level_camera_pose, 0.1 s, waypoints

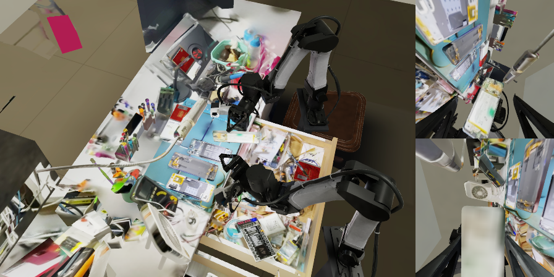R 72 993 735, -49 15 -86, 8 99 13, 68. L 67 1002 619, -56 32 77, -45 -89 4, 91. Camera 1140, 0 81 59, 100 0 0
R518748434451515414508599513068 L517750405444532577455411504091

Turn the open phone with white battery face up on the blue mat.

R518748431441511420533594489058 L522745416447528580467406511092
